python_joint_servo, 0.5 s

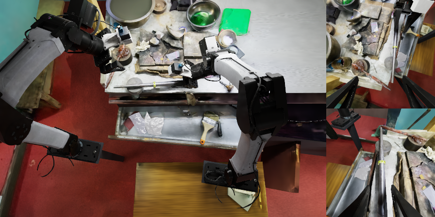R joints 22 118 79 -39 -51 -82, 332 -35 73, -17 78 -61, 96 28 9, 46. L joints -12 89 78 -56 23 49, 335 171 190, 27 -46 -85, -90 -42 -6, 95. Camera -16 -50 792, 29 5 -95, 17 -99 0
right.servo_j([0.379, 2.065, 1.380, -0.679, -0.897, -1.427])
right.gripper.move(0.046)
left.servo_j([-0.207, 1.556, 1.358, -0.979, 0.408, 0.856])
left.gripper.move(0.095)

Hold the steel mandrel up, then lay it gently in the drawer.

right.servo_j([0.390, 2.173, 1.337, -0.506, -0.895, -1.420])
